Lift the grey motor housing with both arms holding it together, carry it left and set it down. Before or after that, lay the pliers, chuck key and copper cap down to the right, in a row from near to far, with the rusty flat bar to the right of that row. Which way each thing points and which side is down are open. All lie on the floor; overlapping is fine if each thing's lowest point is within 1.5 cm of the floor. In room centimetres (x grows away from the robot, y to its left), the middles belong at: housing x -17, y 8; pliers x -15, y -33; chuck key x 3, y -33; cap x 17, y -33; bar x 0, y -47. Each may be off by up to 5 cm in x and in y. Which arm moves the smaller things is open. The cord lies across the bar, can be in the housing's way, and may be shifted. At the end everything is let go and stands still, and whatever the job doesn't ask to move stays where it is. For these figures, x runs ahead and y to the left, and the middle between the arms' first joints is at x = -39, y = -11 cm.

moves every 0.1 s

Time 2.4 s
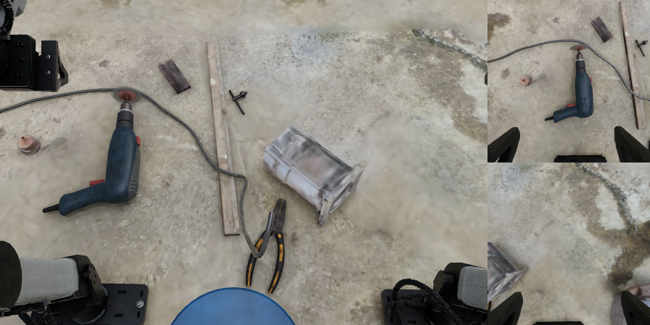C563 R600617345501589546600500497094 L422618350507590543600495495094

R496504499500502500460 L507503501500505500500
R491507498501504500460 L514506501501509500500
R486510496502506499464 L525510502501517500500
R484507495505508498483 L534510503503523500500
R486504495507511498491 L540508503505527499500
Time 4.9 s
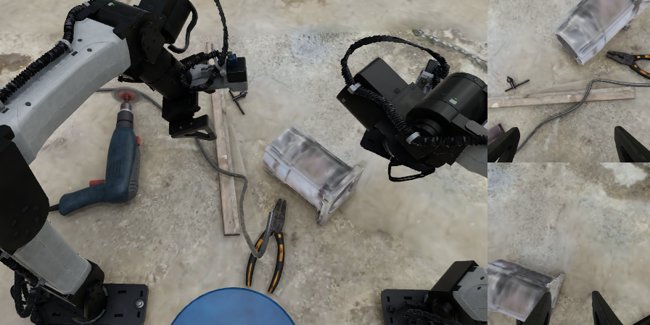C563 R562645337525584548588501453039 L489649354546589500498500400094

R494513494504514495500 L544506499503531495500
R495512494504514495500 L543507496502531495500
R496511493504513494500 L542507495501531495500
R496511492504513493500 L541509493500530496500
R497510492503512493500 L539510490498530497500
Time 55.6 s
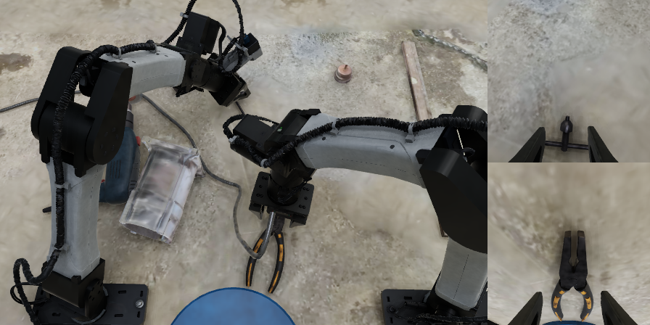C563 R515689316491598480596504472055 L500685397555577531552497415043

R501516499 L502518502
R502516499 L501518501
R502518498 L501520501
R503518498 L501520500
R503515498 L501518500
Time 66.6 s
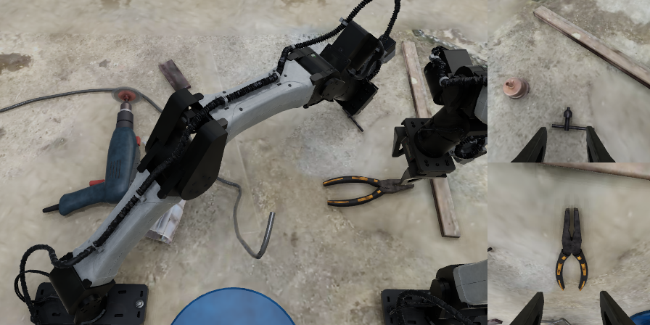C563 R573674337478598501510503401053 L563671383557574537557497418040

L501498500
L501503500
L501504500
L501503500
L501503501
L501503501
L501503501
L501503501
L501503501
L501502501
L501502501
L501502501
L501502501
L500502501
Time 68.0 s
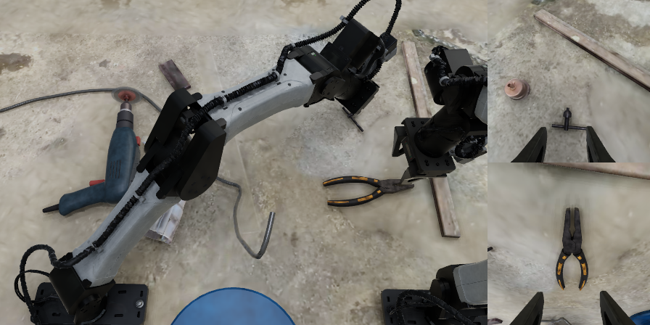C563 R573674337478598501511504401053 L563670382557573537557497418040

L500503501
L500504500
L500504500
L500504500
L500504500
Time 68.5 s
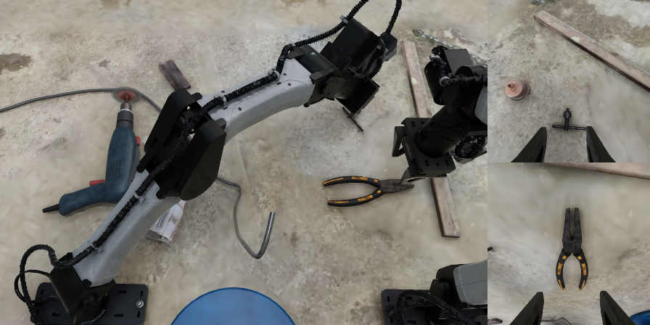C563 R573674337478598501511504401053 L563670382557573537557497418040

L500504500
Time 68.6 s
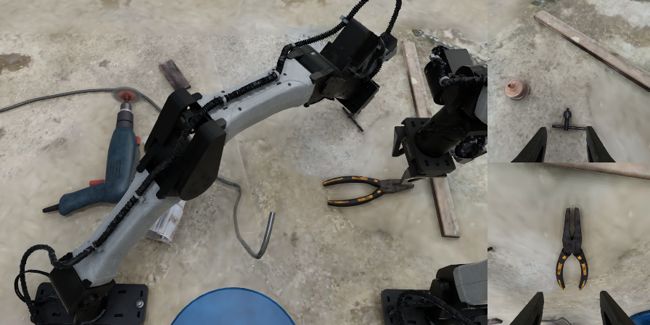C563 R573674337478598501511504401053 L563670382557573537557497418040

done
